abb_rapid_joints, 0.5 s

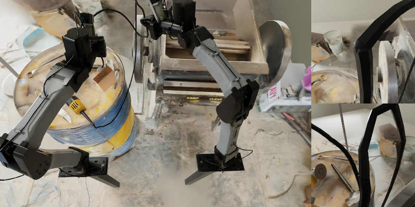R joints 29 110 118 -22 -24 -5, 463 23 409, 58 78 -22, 80 -60 -1, 5. L joints -23 74 77 -19 -20 -2, 404 204 389, 97 -3 -26, -5 -100 -6, 5. Camera -157 6 880, 48 -3 -88, -4 -100 2
T_ROB_R: MoveAbsJ [28.7,109.9,117.5,-21.7,-24.1,-5.4], vmax, fine, tool0;
T_ROB_R: g_MoveTo 4.9;
T_ROB_L: MoveAbsJ [-22.5,74.2,77.3,-18.8,-19.8,-2.1], vmax, fine, tool0;
T_ROB_L: g_MoveTo 4.5;

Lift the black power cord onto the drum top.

T_ROB_R: MoveAbsJ [31.2,113.6,119.0,-21.9,-20.3,-5.2], vmax, fine, tool0;
T_ROB_R: g_MoveTo 0.0;
T_ROB_L: MoveAbsJ [-8.5,72.2,78.6,-13.1,-9.0,-0.3], vmax, fine, tool0;
T_ROB_L: g_MoveTo 0.0;
